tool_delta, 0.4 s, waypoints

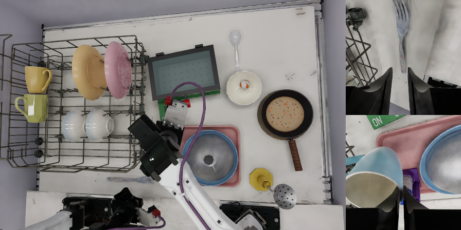R -152 724 -30, -7 97 24, 96 13 -24, 5. L -316 788 -213, 10 91 40, 2 40 -92, 21. Camera 876, -19 98 8, 98 19 0

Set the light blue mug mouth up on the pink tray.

R490519518487497498495 L490504519506498499499
